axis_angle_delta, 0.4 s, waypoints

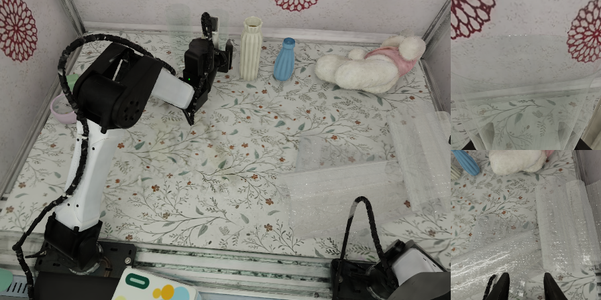R 187 -375 267, 62 7 -78, -6 -99 -14, 35. L 589 84 116, 99 -13 -10, -13 -99 -2, 64. Camera -121 3 692, 52 4 -85, 8 -100 0

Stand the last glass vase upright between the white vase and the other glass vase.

right position: 0.0 0.0 0.0; rotation: -0.34 -0.93 0.10 0.1; gripper: 3.5
left position: 0.0 0.0 0.0; rotation: -0.43 -0.79 -0.44 0.1; gripper: 8.3
